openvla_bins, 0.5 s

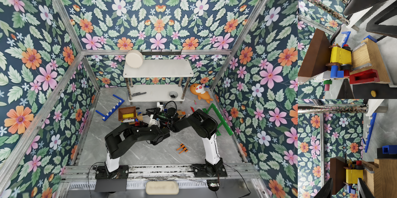R -8 96 906, -94 -27 22, 0 63 78, 39. L -56 171 862, -53 -42 73, 58 46 68, 0. Camera 908, 0 -63 -78

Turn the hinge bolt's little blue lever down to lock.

128 128 128 128 128 128 108 128 128 128 128 128 128 0
